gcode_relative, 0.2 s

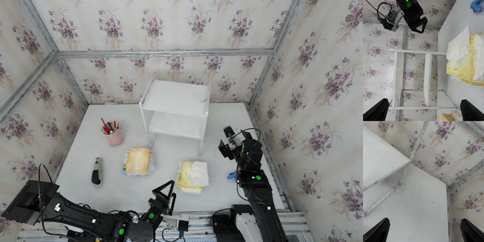R 297 -297 240, 95 4 -32, 20 -86 47, 93. L 79 -37 218, 82 -57 -9, -12 -3 -99, 93. Camera -133 -61 870, 64 -2 -77, -2 -100 1

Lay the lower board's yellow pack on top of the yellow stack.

T1 G91 G1 X0.0 Y0.0 Z0.0 A0.0 B0.0 C0.0 S93.1
T2 G91 G1 X0.0 Y-1.4 Z-1.0 A0.0 B0.0 C0.0 S93.4
